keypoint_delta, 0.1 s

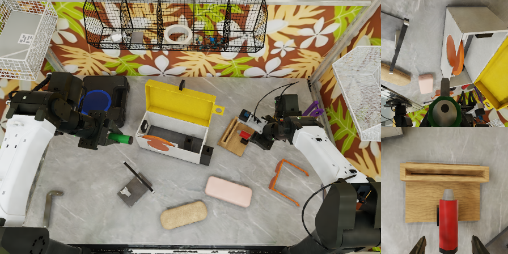R 237 737 348, -31 89 33, 51 -13 85, 48. L -205 594 269, 49 86 12, 19 -24 95, 24. Camera 834, 1 89 46, 100 -1 0

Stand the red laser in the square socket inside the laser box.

R496510504503501505499501497 L498500502495505479505494525
